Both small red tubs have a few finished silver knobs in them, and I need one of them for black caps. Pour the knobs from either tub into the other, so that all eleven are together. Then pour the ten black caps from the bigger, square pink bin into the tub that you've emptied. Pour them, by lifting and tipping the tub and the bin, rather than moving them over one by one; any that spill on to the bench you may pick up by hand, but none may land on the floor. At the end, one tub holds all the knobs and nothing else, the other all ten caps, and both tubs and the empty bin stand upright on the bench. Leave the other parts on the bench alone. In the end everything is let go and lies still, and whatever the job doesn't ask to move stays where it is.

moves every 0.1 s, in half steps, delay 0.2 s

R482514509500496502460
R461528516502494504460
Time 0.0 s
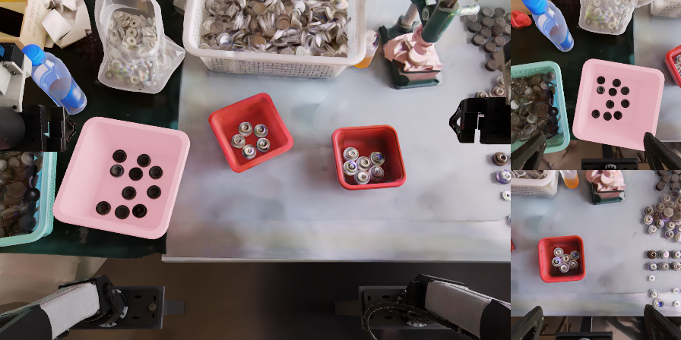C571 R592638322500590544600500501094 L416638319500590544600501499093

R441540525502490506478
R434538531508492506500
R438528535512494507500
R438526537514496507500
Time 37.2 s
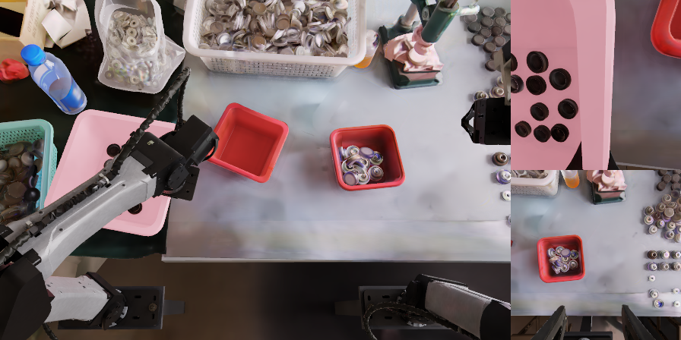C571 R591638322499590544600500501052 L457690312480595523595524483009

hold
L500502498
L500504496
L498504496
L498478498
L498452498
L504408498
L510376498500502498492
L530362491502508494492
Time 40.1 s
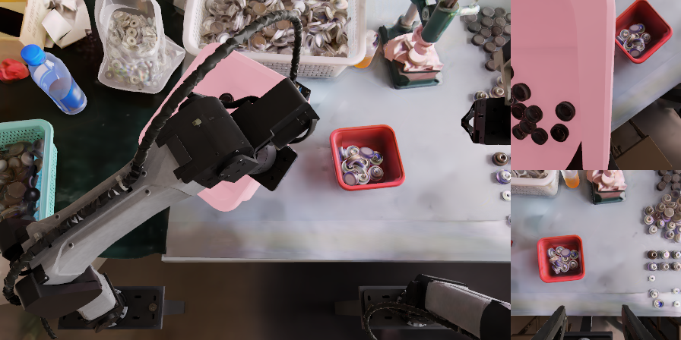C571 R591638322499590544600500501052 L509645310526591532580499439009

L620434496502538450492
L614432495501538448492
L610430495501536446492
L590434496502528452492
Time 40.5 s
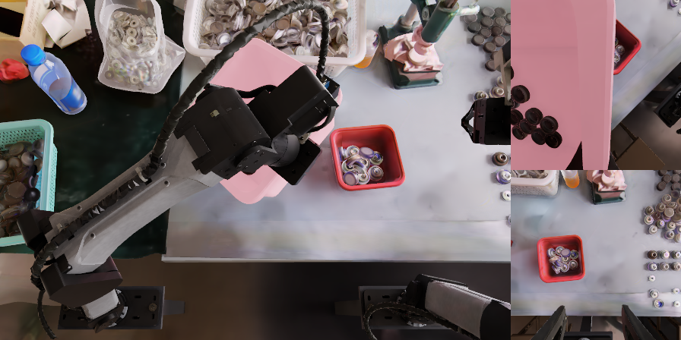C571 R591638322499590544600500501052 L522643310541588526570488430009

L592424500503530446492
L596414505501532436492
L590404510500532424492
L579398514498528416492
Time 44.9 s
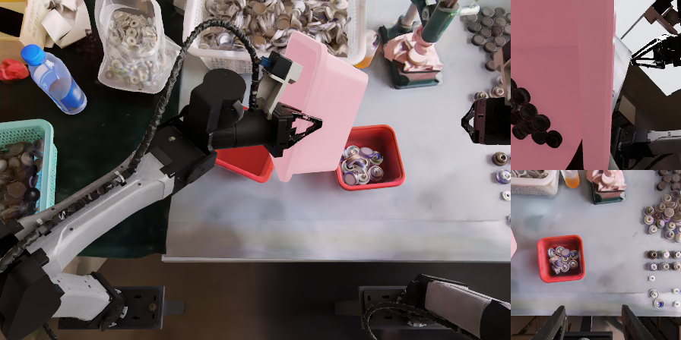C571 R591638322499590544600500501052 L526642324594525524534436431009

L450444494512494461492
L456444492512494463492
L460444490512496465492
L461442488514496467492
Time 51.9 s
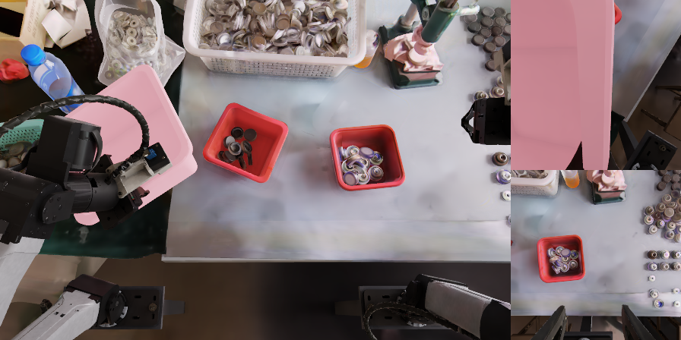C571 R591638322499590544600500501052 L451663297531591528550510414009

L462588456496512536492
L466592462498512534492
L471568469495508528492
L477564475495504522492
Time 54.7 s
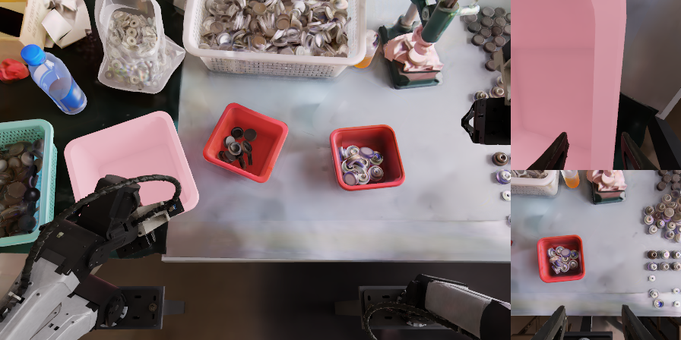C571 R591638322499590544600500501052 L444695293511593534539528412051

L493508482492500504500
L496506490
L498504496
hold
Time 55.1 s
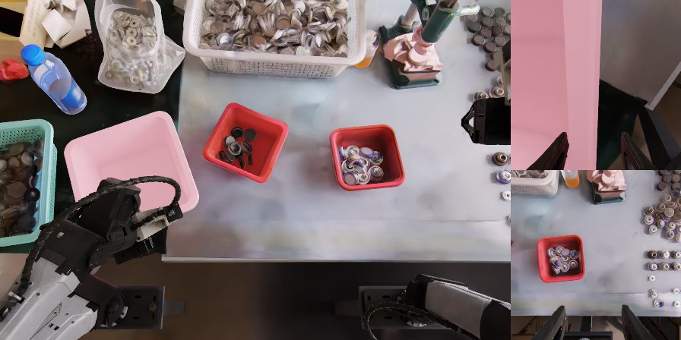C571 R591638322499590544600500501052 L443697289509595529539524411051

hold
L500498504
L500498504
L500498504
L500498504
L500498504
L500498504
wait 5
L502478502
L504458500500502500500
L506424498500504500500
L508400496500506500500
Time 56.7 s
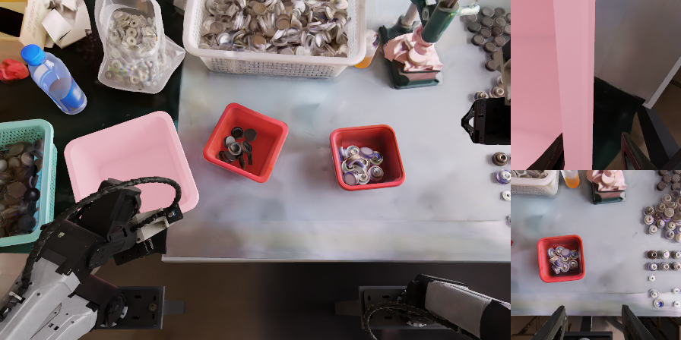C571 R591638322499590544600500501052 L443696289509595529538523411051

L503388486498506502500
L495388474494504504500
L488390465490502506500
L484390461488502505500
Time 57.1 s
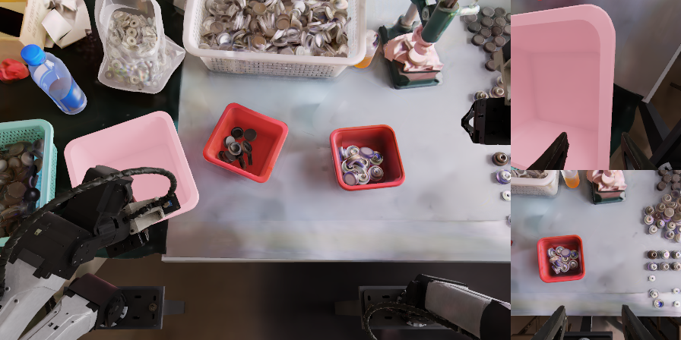C571 R591638322499590544600500501052 L445677292512593534537527411051

L484430465488500505500
L486470467488500505500
L487504471486500507500
L491506478490500506500
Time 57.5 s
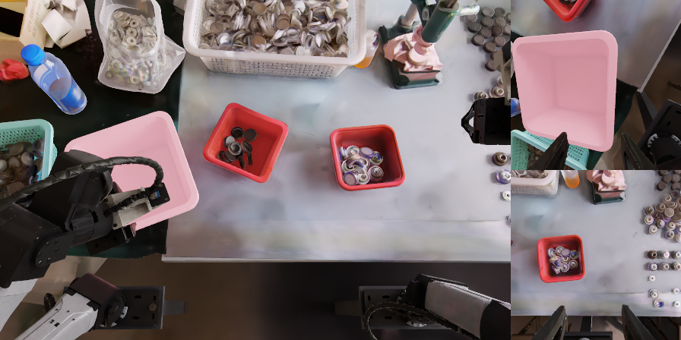C571 R591638322499590544600500501052 L444663289512594533536527411051

L495502486494500504500
L496500490
L496498494
L498498498
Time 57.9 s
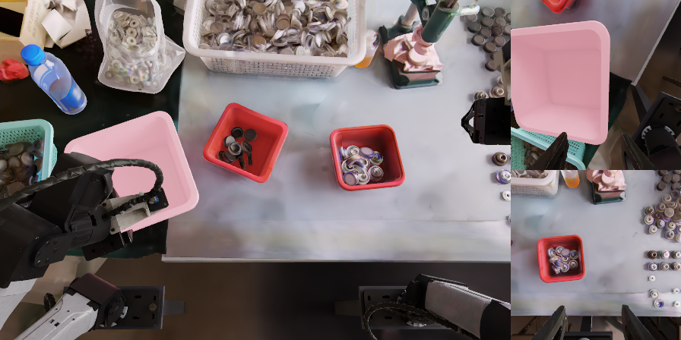C571 R591638322499590544600500501052 L443664287511595530535524410051

hold
L502496502
L502496502
hold
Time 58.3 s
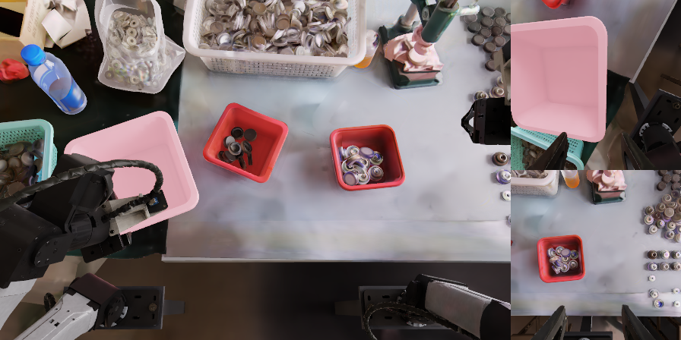C571 R591638322499590544600500501052 L443664287510595529536523410051

hold
hold
hold
hold
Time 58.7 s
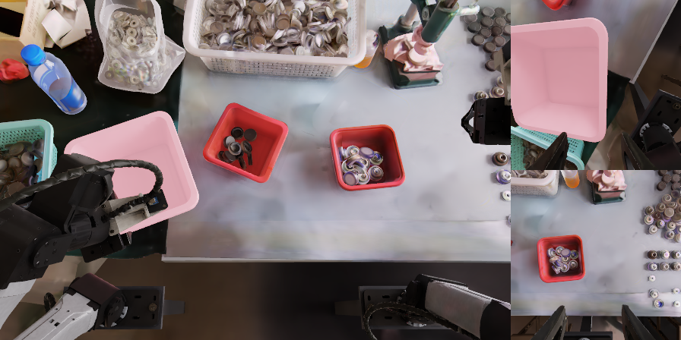C571 R591638322499590544600500501052 L443663287510595529536524410051

hold
hold
hold
hold
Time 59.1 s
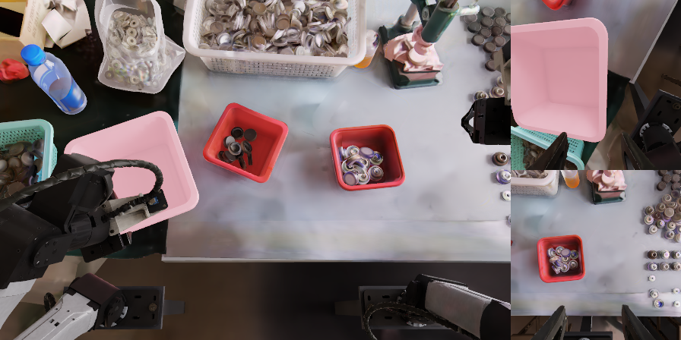C571 R591638322499590544600500501052 L443663287510595529536524410051

hold
hold
hold
hold
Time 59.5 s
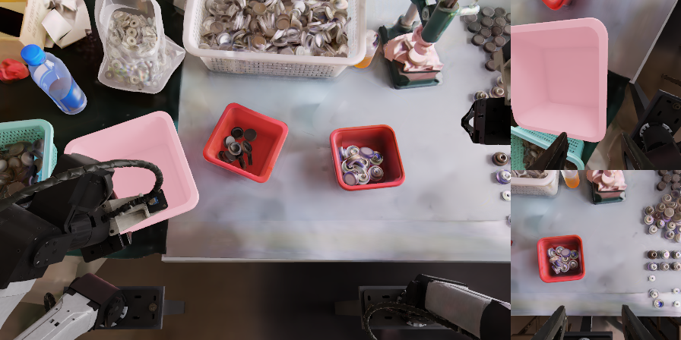C571 R591638322499590544600500501052 L443663287510595529536524410051

hold
hold
hold
hold
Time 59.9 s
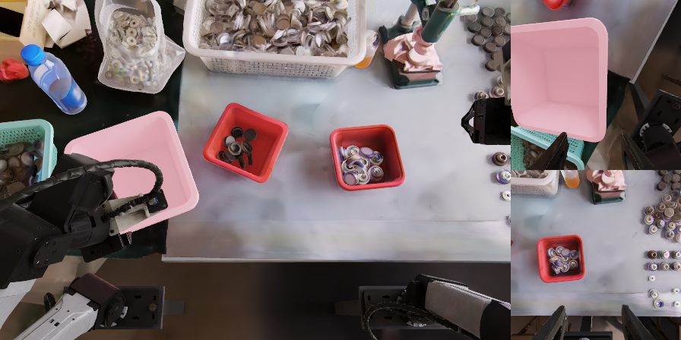C571 R591638322499590544600500501052 L443663287510595529536524410051

done
